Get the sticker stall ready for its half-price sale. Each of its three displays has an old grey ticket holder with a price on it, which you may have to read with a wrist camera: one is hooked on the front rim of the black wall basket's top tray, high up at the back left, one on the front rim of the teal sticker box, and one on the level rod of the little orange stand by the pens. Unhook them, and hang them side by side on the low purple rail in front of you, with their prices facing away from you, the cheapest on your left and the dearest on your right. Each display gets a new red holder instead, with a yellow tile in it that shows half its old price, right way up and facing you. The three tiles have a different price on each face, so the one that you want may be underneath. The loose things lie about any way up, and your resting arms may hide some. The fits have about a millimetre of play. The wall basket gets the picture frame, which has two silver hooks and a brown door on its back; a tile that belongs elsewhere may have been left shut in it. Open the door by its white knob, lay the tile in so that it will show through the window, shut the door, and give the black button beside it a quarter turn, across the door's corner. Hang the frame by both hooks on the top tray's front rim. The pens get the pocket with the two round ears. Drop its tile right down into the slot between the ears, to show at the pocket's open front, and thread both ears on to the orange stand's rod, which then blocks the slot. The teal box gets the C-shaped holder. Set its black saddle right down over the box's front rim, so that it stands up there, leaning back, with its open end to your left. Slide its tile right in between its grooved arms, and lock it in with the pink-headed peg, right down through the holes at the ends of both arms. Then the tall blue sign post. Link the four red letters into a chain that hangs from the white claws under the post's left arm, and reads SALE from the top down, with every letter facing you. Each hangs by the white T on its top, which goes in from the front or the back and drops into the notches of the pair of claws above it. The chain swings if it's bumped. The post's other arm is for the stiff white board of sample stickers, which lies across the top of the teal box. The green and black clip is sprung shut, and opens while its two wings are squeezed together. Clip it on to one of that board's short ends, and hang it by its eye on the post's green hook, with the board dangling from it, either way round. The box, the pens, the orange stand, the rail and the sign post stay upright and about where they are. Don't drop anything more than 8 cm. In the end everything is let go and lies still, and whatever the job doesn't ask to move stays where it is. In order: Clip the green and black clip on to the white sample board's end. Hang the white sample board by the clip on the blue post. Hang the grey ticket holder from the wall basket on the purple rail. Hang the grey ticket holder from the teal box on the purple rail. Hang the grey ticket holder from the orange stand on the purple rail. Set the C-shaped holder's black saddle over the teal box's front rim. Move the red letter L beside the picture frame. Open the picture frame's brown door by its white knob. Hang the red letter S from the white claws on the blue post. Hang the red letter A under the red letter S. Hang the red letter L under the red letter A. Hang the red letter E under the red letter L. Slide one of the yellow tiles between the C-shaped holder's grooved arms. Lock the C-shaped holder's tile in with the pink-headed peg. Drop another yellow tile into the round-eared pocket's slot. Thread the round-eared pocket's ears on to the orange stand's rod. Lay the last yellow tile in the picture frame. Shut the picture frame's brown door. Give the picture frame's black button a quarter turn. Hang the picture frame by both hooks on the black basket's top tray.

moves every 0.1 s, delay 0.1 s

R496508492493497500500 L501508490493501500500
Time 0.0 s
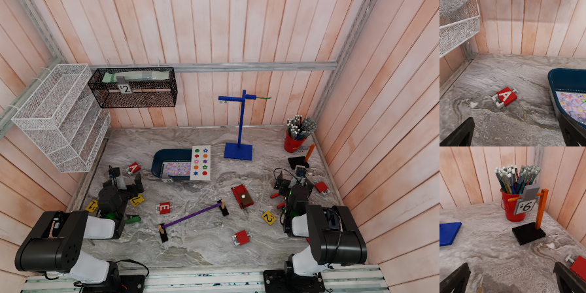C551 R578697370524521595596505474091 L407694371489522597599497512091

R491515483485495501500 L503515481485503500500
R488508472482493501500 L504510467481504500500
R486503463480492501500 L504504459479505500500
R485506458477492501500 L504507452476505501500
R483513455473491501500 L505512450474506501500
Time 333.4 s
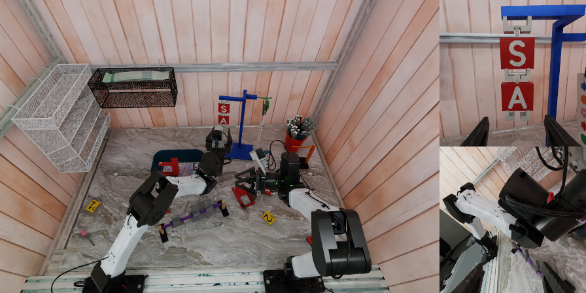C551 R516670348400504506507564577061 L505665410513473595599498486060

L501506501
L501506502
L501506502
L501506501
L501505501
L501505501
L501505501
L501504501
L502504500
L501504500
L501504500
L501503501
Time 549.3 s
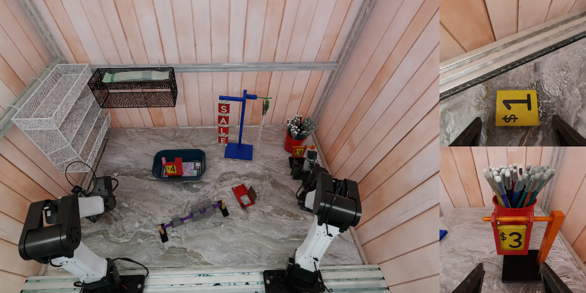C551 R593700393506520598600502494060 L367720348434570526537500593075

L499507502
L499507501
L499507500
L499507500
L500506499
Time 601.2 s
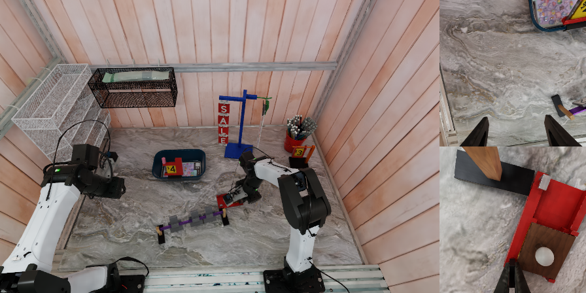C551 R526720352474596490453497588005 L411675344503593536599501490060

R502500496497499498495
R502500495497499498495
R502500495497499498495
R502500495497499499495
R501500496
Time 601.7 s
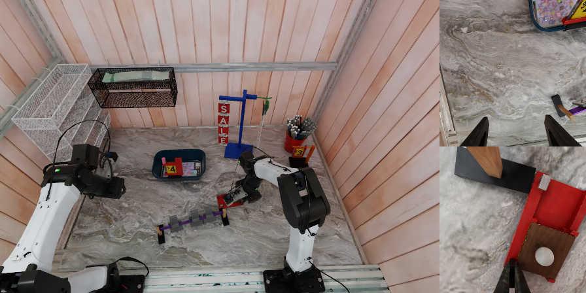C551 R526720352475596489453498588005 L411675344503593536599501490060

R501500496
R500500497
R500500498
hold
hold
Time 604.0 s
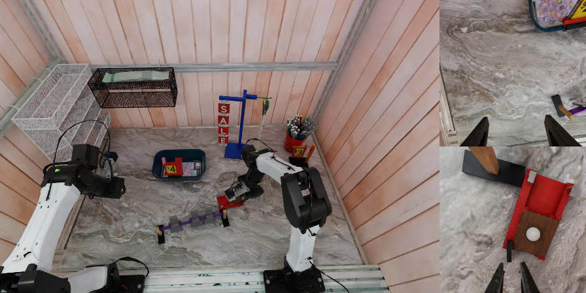C551 R528714354476596487453500588017 L411675344503593536599501490060

R503490496
R502490498
R502490499
R501491500
R501493501
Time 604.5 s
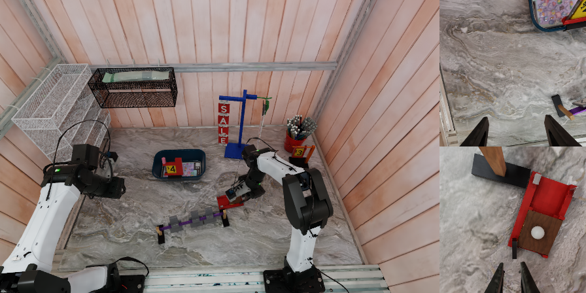C551 R529712352476596486453502588017 L411675344503593536599501490060

R500496501
hold
hold
hold
R500501500499508498500
R500501500497516497500
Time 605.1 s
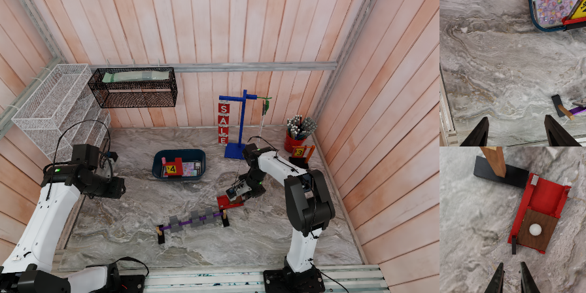C551 R529710352476596487453500588017 L411675344503593536599501490060

R500501500495523495500
R500501500495527494500
R500501500495529494500
R500501501495530493500
R499501500495529493500
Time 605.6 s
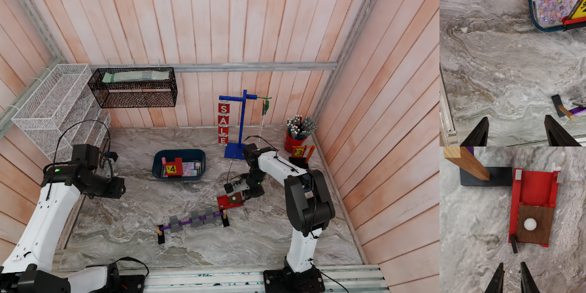C551 R530710352477597488481508598017 L411675344503593536599501490060

R499501500496529493500
R499500500496529493500
R499500501496530493500
R499500501497530493500
R498500501497530494500
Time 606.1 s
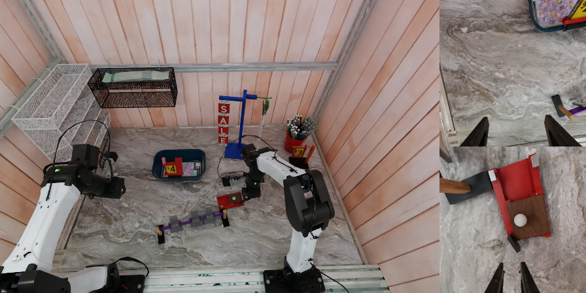C551 R530711352480597489515515598017 L411675344503593536599501490060

R498499501497530494500
R498499501498530494500
R499500501498529494500
R499500501498529494500
R499501501498530494500
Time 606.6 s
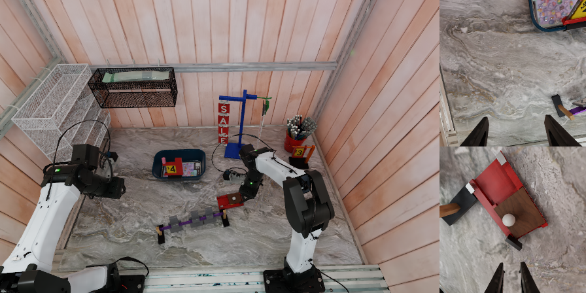C551 R529710351482598490545517588017 L411675344503593536599501490060

R499501501498530494500
R498501502498530494500
R498501502499530494500
R499501502499530494500
R499500502499530494500
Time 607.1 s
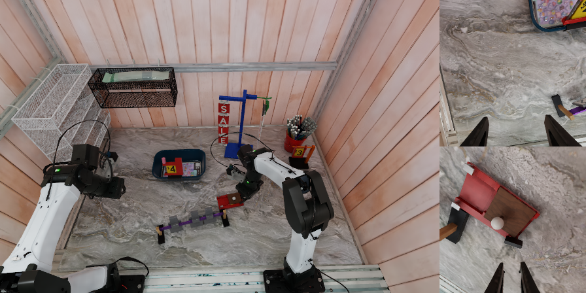C551 R529710351486599491575517564017 L411675344503593536599501490060

R499500502500530494500
R499500503500530494500
R498500503500530494500
R499500503500530494500
R499500503501530494500
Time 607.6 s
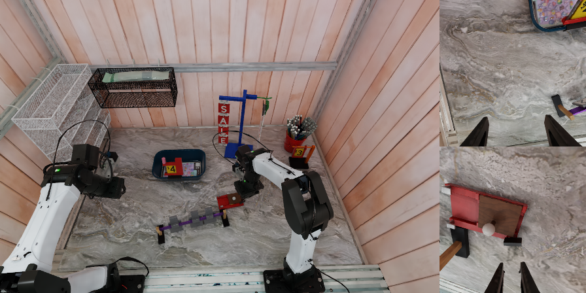C551 R528710350488599492592514537017 L411675344503593536599501490060

R499500503501530494500
R499500504502530495500
R499500504502530495500
R500500504502530495500
R499501504502530495500
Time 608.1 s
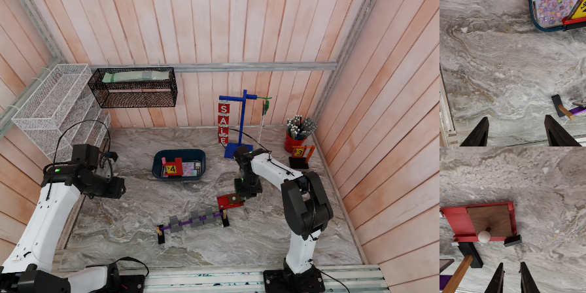C551 R527710350491599494600509503017 L411675344503593536599501490060

R499501504502530495500
R499501504503530495500
R500501504503530495500
R500501505503530495500
R500502505503530495500
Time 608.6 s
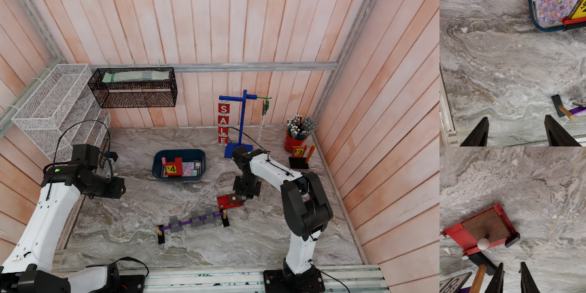C551 R527709350493600495595505469017 L411675344503593536599501490060

R500502504503530494500
R500502504504530495500
R500502505504530495500
R500502505504531495500
R501503504504531495500
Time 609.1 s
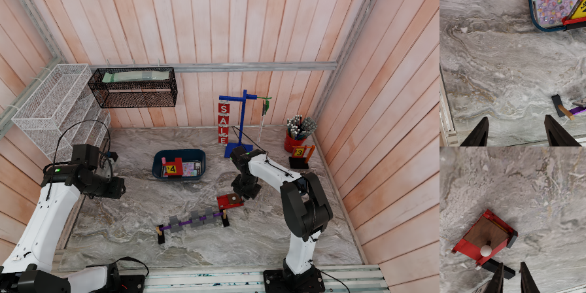C551 R526709350496600496579501438017 L411675344503593536599501490060

R501503504504531495500
R501503504504530495500
R501503503504525495500
R500503502504519496500
R501503503504512496500
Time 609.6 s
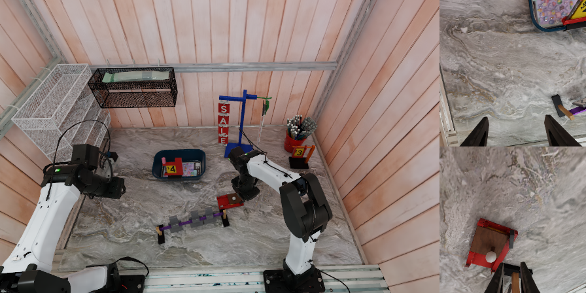C551 R525709350498600497555498416017 L411675344503593536599501490060

R502503503504507497500
R503503503504504496500
R503503503504502497500
R503503502503502497500
R502503502503501497500
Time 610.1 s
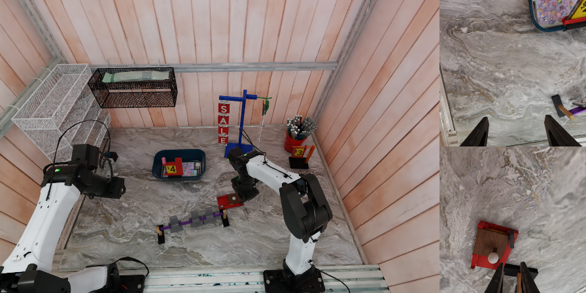C551 R525709350499600498548499412017 L411675344503593536599501490060

R501502502
R500501502
R501500501
hold
hold
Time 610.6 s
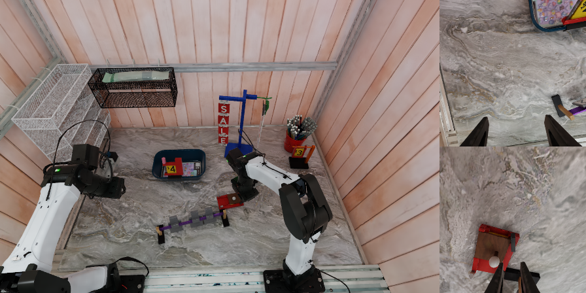C551 R525710351502600501548500412017 L411675344503593536599501490060

hold
R501503500
R501506500
R501513501
R501516501
R500518501
R500518502
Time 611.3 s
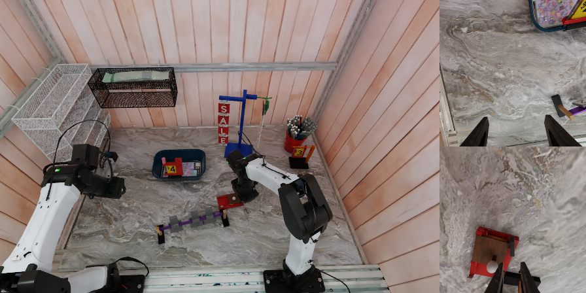C551 R525712350501600501548501412017 L411675344503593536599501490060

R499518502
R500517502
R500518500
R501519500497500499500
R501519499497500499500
